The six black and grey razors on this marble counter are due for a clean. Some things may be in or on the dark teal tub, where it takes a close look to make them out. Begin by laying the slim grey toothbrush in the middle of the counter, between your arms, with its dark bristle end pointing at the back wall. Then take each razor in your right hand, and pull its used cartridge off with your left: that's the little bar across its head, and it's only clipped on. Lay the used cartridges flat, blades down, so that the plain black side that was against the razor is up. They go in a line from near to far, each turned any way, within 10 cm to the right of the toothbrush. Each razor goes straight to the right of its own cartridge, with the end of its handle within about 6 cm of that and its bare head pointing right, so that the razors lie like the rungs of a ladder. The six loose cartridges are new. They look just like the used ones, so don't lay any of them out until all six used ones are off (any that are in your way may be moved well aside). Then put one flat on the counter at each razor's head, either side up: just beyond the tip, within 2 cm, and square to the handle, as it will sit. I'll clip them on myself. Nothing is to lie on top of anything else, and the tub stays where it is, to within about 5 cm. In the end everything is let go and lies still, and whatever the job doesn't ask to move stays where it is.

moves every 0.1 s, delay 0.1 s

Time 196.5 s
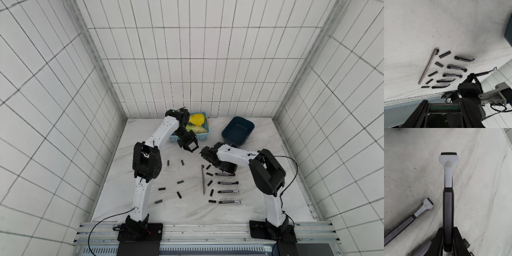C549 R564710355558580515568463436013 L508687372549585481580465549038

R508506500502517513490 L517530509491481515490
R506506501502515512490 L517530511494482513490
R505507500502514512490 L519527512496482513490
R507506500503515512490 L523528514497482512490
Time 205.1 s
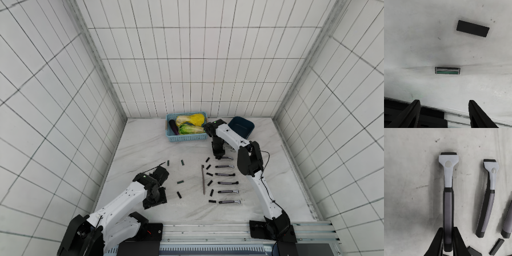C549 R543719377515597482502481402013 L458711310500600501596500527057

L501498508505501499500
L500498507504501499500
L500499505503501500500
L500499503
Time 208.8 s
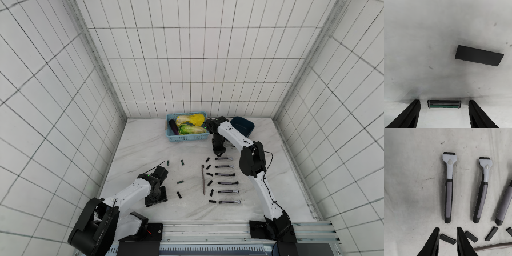C549 R542712379512598487503487401022 L458722315501600501597499526057

R500503501 L500503498
R499502502 L500503498
R499502502 L500503498
L500503498
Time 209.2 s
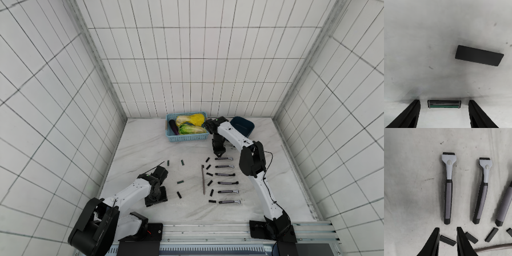C549 R542712379512598487503487401022 L458722315501600501597499526057

L500503498
L500503498
L500503498
L500503498
L500503498498500499460
L500503498498500499460
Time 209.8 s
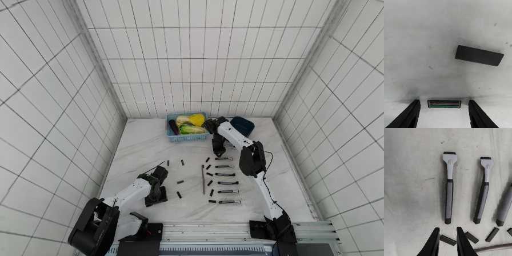C549 R542712379511599487503487401022 L457722315501600501597499526040

L500503497498500499461
L501503497498500499464
L501503498498500499464
L500503498498500499464
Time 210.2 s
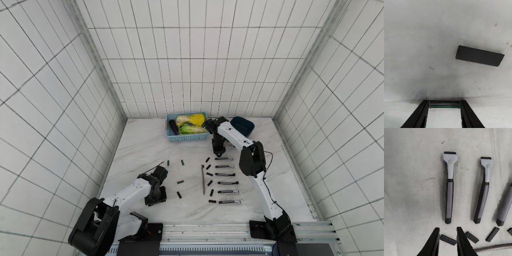C549 R542712379511599488503487401022 L457722315501600501597499526038

R507500499499501499500 L501500498
R514499499498502499500 L501496499
R528497497497505498500 L505488503499503499490
R540495495495506498500 L510481508499506499490
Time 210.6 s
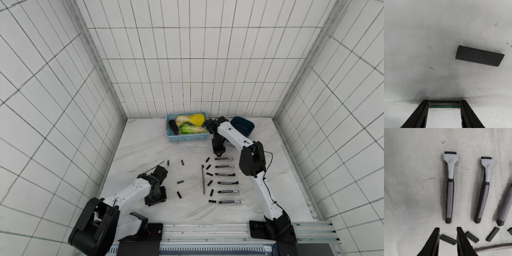C549 R543713379512598487503487401022 L457721315501600500597499526038

R539491496497506499500 L510480510499506499490
R540481498500506500500 L515480513500509499490
R539476496501504501500 L517481512499511500490
R543477493501504501500 L521478515499514500490
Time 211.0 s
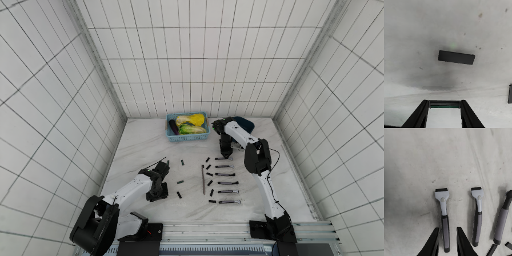C549 R556714377513597479493480402022 L462716319502600500598498518038

R533481494 L516482513500511500490
R536485493501502501500 L518483514500512500490
R538486492501501501500 L521484514499513500490
R543486487500501501500 L527482519500516500490
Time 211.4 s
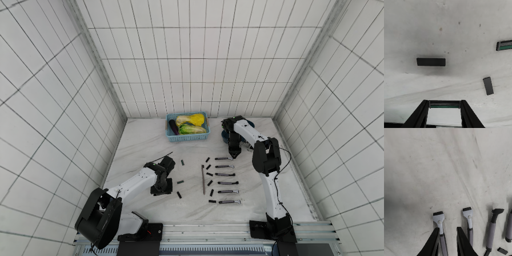C549 R566712375512596477488478403022 L467712324503600500600497508038

R535485492 L521485516500512499490
R535486491502499502500 L522486513500513500490
R536489488503498502500 L524487512500514500490
R541490483502498502500 L531485515500517500490
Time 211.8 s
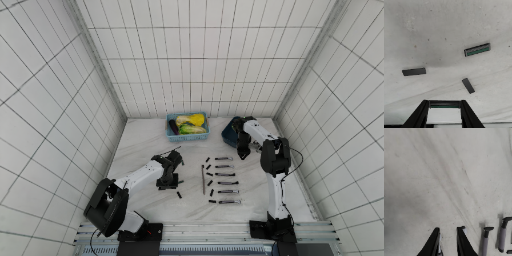C549 R579711371511596474486476404022 L475708330503600500600497492038

R533489488503498502500 L524487513501513500490
R534490490504497502500 L525488511500513500490
R534493486505495502500 L527489510500514500490
R539495480504494502500 L533488512500516500490
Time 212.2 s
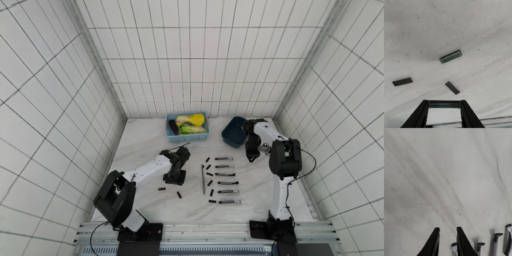C549 R590711367509596475486476404022 L484705334503600501597497478038

R532493486504495501500 L526490510501513500490
R533494488506494501500 L526491508500513500490
R533498485507492500500 L528492507500514500490
R537500478506491501500 L535491509500516500490
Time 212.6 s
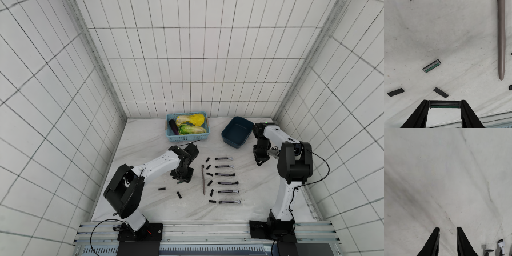C549 R600711361509597477489478403022 L493703337504600501593497464038

R531497485506492500500 L527493506501513500490
R530497489507491499500 L530493505501514500490
R528500487507490499500 L533494503500516500490
R527501483507490499500 L538494505501517500490
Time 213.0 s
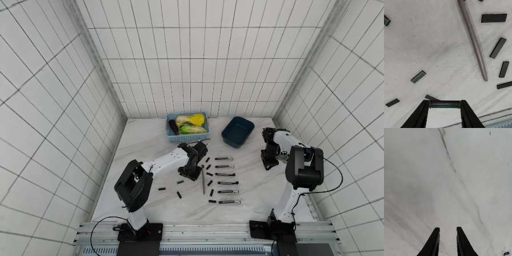C549 R608712356509597480493480402022 L502702339504600501588497453038

R525499486507491499500 L541496503501518500490
R521498492507492498500 L541497500501519500490
R515498495506492498500 L540497499501518500490
R510497497504494498500 L540499497501518500490
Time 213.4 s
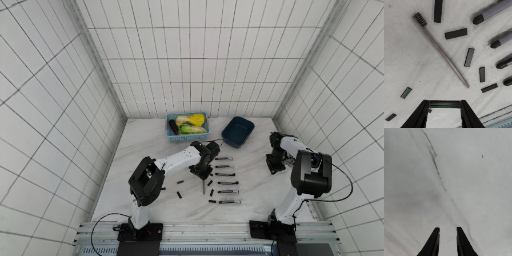C549 R615714351511598484499484401022 L515701340506600502578497437038

R507496498503496499500 L541500495501519500490
R504495499503497499500 L539500494500518500490
R504495499503498499500 L539502491501518501490
R504495498503499499500 L539504488501518501490
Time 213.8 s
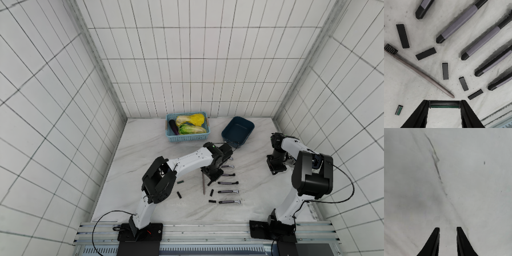C549 R616714351512598485502485401022 L529702339507600502565497424038

R504495498 L537504488501518501490
R503495498 L537506485501519500490
R502497499 L537507484501519500490
L535507484501518500490
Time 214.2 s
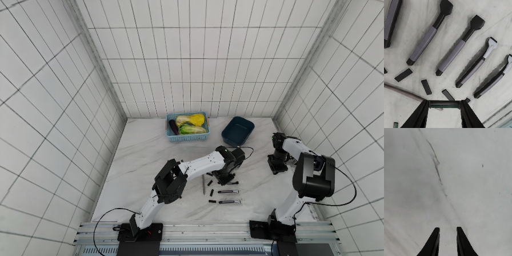C549 R617712351513598488503487401022 L543704334508600501547498412038

L536509481501518500490
L535510478501519501490
L532510478501518501490
L531512475501518501490
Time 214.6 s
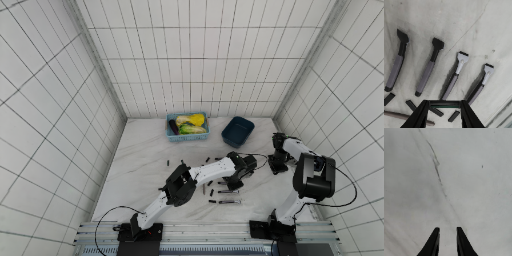C549 R617713351513598488503487401022 L554707328509600501532498405038

L529513473501518501490
L527513475501517501490
L523514477501515501490
L517514481500513501490
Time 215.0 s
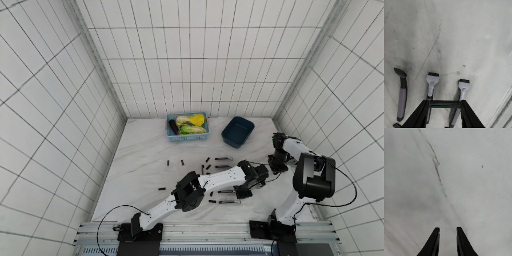C549 R617713351513598488503487401022 L564711320509600501515499401038

L512512485500510501490
L510510489500508501490
L508509492501506501490
L506509493501505501490
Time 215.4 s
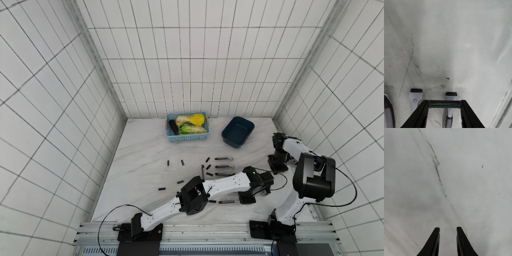C549 R617713351513598488503487401022 L568715315509600500504500400038

L504510494500504502490
L504510495500503501490
L503510497
L501511498500502502490
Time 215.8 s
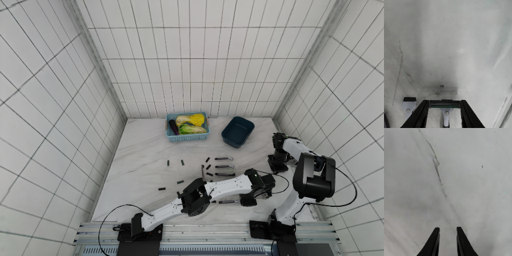C549 R617713351513598488503487401022 L569717314508600500502500400038

L501510498
L502510498
L501506498
L502503498
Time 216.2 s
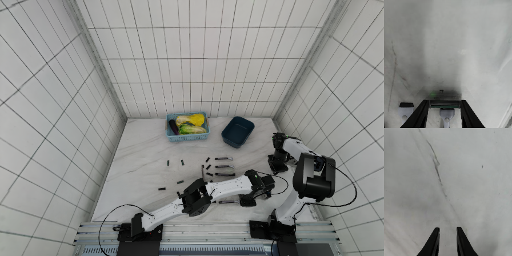C549 R617713351513598488503487401022 L568720314506600500501500400038

L503501498
L503501498
L503501498
L502502498
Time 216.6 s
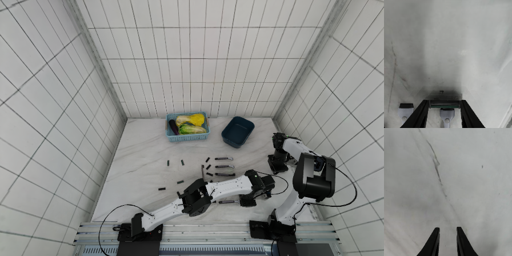C549 R617713351513598488503487401022 L569720314506600500501500400038

L501502498
L500502498
hold
hold
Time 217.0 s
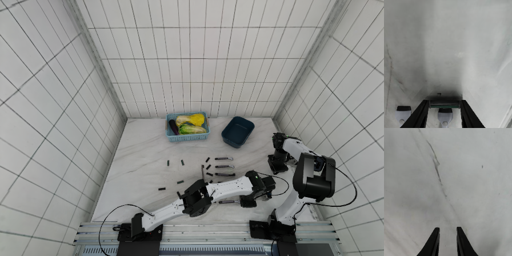C549 R617713351513598488503487401022 L569721314506600500500500400038

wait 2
L500499501500499500514
L500499500500499500508
L500500500500500500507
hold
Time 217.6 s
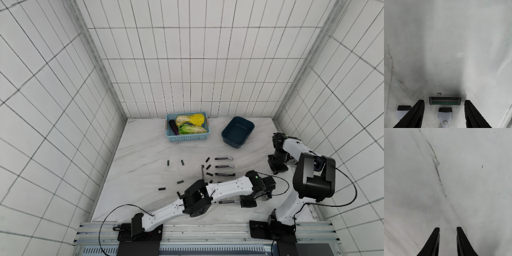C549 R617713351513598488503487401022 L569720314506600500500500400046

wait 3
L499497500
L500494500500500499500
L498486502500499498500
L497478504501498497500
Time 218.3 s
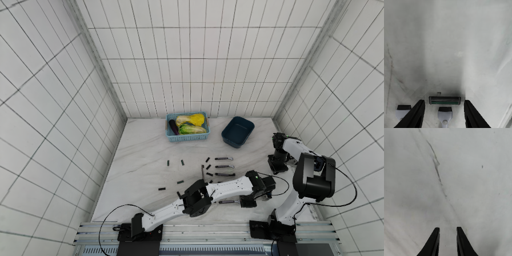C549 R617713351513598488503487401022 L569720314506600500500500400046

L490468513501494496512
L486456522501490494512
L481451531502485492507
L478453538502482492500
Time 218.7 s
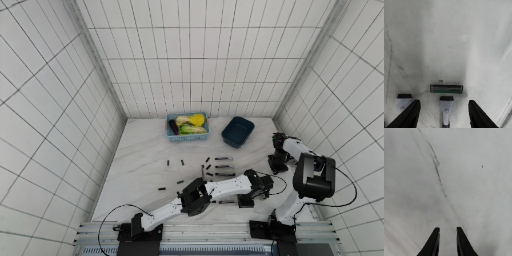C549 R617713351513598488503487401022 L564718315503600499503499400057

L476460538502481493500
L475468535502481494500
L472472531502481495500
L470472529502480495500
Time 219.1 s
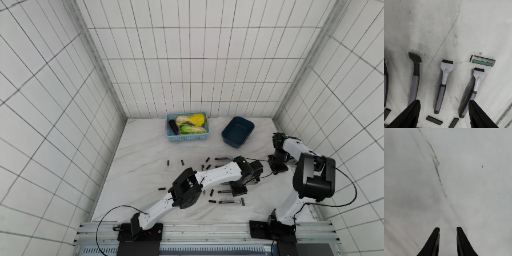C549 R617713351513598488503487401022 L554710327505600501523500403057

L481473522502485494500
L479473522503485494500
L475475521503484494500
L466476522502482495500
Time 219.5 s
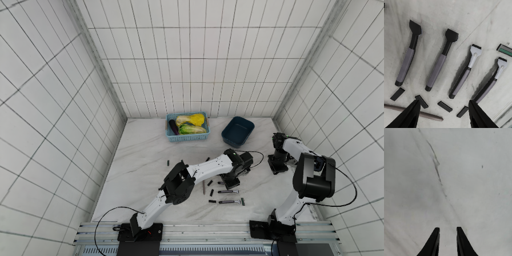C549 R617713351513598488503487401022 L545707333505600501536500407057

L477476519503485495500
L476476520503484494500
L472479518503483495500
L462480516502482496500
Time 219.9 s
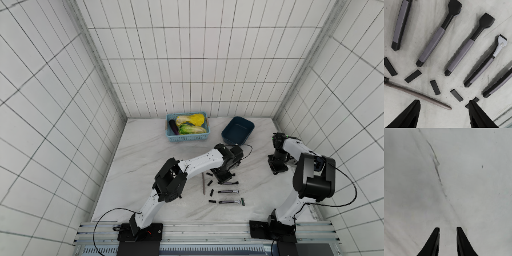C549 R617713351513598488503487401022 L536704338505600502550500413057

L459479517503480495500
L458479517504479494500
L459481514504479495500
L460484511504480495500
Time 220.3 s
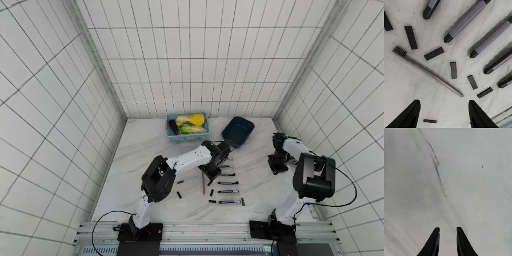C549 R617713351513598488503487401022 L521701342504600503565500424057

L459487510504480496500
L458489508504480496500
L458489506504479496500
L458491503504479496500
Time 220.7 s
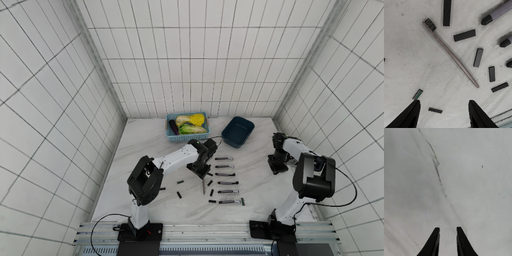C549 R617713351513598488503487401022 L507701344504600504578500438057

L459492502504480496500
L459495499505480496500
L459497497505479496500
L460498496505480497500
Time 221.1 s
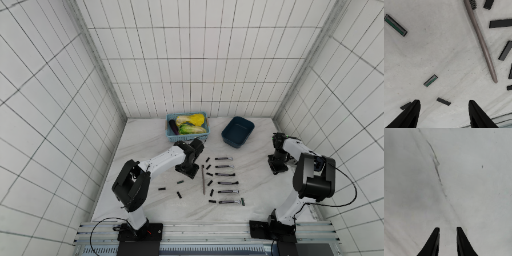C549 R617713351513598488503487401022 L493701342503600505589499454057

L461499495505479497500
L461502493505479497500
L462503491504480497500
L463505489504479498500
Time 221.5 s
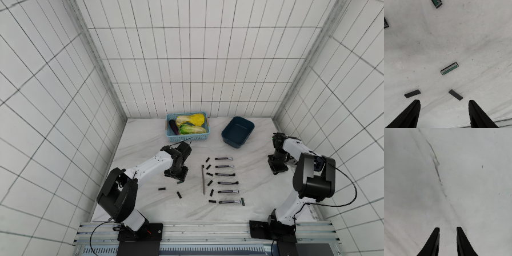C549 R617713351513598488503487401022 L480703338502600506596499472057

L465506488505480498500
L468508487504481498500
L477504492504485498500
L482503495505487498500
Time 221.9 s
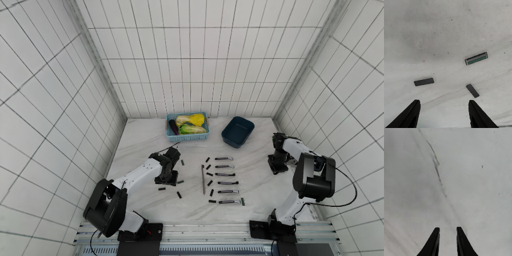C549 R617713351513598488503487401022 L469707333501600507599499489057

L485504495505489498500
L484505493504489499500
L485503495504490499500
L488502497504491499500
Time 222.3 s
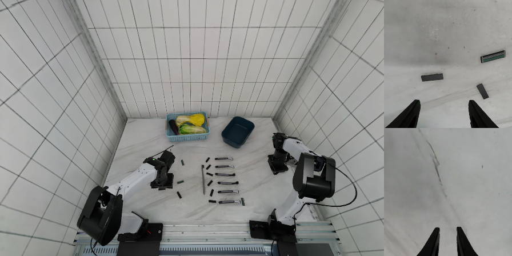C549 R617713351513598488503487401022 L465709331501600508600499497057

L490502498504492499500
L491501498504493499500
L491502498503493499500
L491502497503493499500
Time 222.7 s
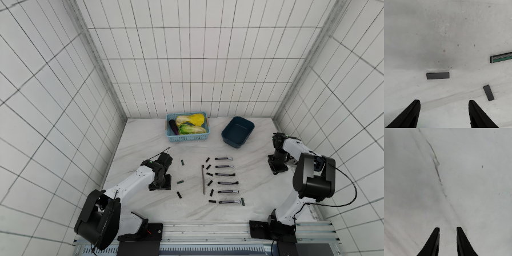C549 R617713351513598488503487401022 L463710329501600509600499502057

L491502497503493499500
L494501498503495499500
L496499500504496499500
L497498501504497499500
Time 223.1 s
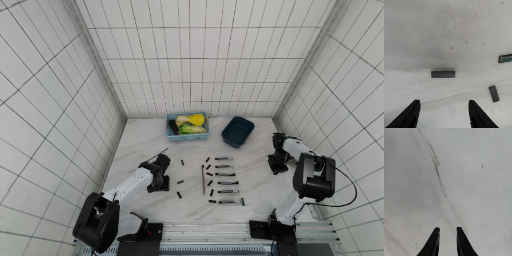C549 R617713351513598488503487401022 L461711328501600509600498505057

L497498501503497499500
L497498501503497500500
L497499501503497500500
L498499501502498500500
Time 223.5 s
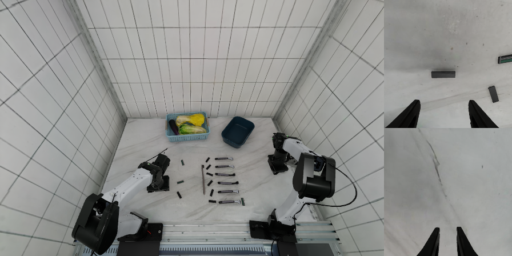C549 R617713351513598488503487401022 L461710328501599510600498507057

L498499501
hold
hold
hold
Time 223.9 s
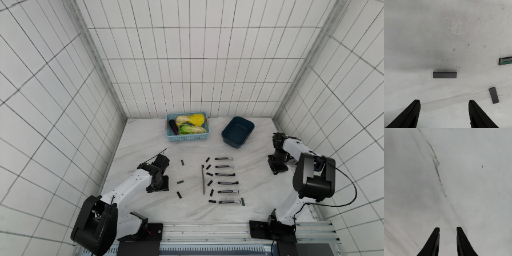C549 R617713351513598488503487401022 L460710328501599511600498508057

hold
L500504502499500500500
L500507503498499500500
L500515506496499499500
L500520506494499499500
L501518505494500499500
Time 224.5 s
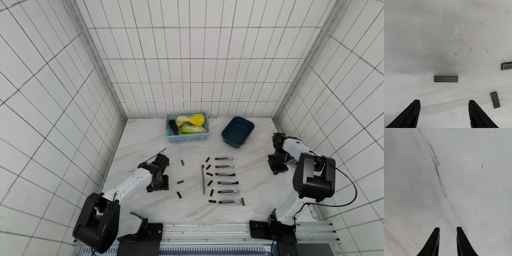C549 R617713351513598488503487401022 L460712330500599510599499510057

L502516503495502498500
L503514503496502498500
L503513502497502498500
L503512500497503498500
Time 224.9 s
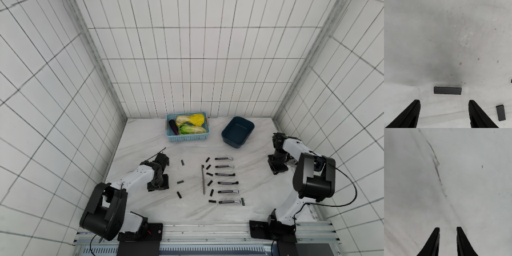C549 R617713351513598488503487401022 L459717332500600506599499513057

L503511499497503498500
L503512499497503499500
L503512498497503499500
L502511497497503499500
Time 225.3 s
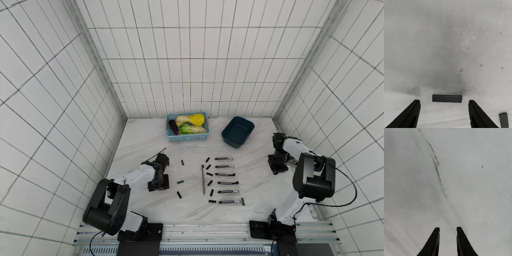C549 R617713351513598488503487401022 L459720332500600505599499513057

L503509497498503499500
L503507497498503499500
L503506497498503499500
L502505496497503499500
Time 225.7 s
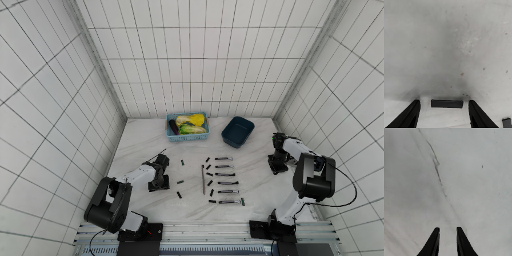C549 R617713351513598488503487401022 L459721333500600506599499513057

L502505496497503499500
L502505495497503499500
L502505495497502499500
L502504496497502499500
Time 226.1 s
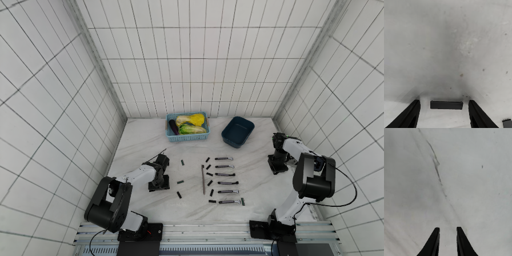C549 R617713351513598488503487401022 L459721332501600506599499512057

L502503497
L502503497
L502503497498501499460
L502503497498501499460
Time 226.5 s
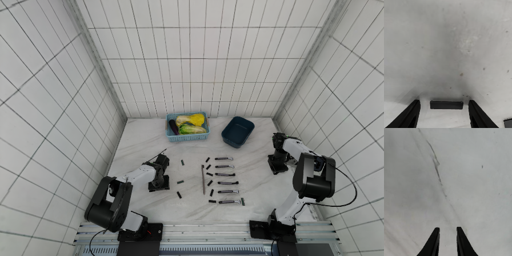C549 R617713351513598488503487401022 L459721332500600505599499511040

L502503497498500499461
L502503497498500499464
L502503497498500499464
L502503497498500499464
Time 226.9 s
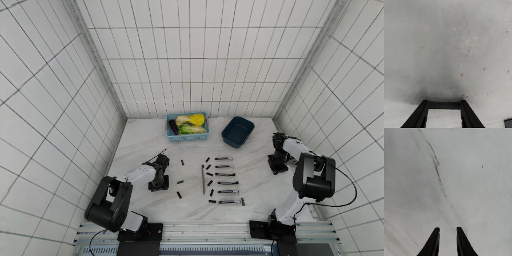C549 R617713351513598488503487401022 L459721332501600505599499511037

L502499497500500498490
L503495498502501498490
L508488503504504497490
L514480509506507496490
L523474518507512497490
L530470525507515497490
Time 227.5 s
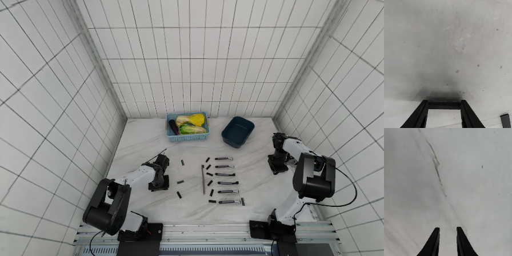C549 R617713351513598488503487401022 L462719333503600508600497506038

L529472526506515497490
L530478523503515499490
L532483519500517501490
L535483519500518501490
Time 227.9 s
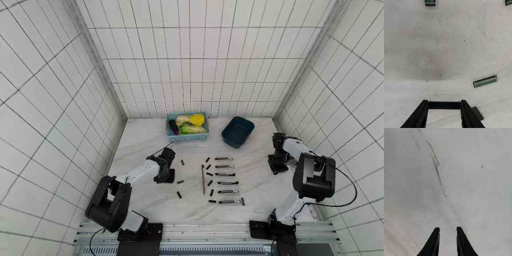C549 R617713351513598488503487401022 L471712341507599512599495490038

L538482520501518500490
L539483518501518500490
L539484516501518500490
L541486514501518500490
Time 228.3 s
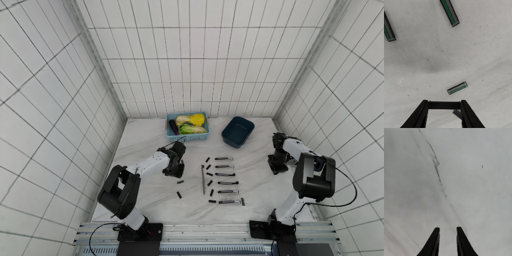C549 R617713351513598488503487401022 L484708348508599512596495471038

L541487513501518500490
L541487512500518500490
L543489509500519500490
L544489507501519500490
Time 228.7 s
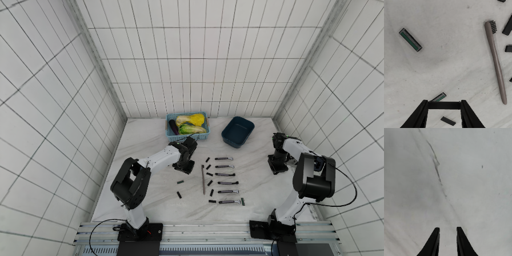C549 R617713351513598488503487401022 L497706352510599511589496455038

L543491504501518500490
L544492502501518500490
L545493501500518500490
L544494500500518500490
